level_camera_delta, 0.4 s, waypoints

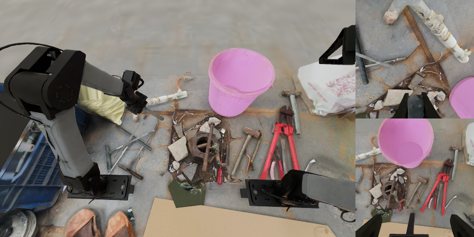R 373 235 269, 2 88 48, 100 1 -4, 92. L -213 627 405, 8 96 28, 52 -28 80, 19. Camera 863, -4 88 47, 100 4 0

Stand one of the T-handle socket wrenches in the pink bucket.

R497499501500498501500 L594355516550519485481
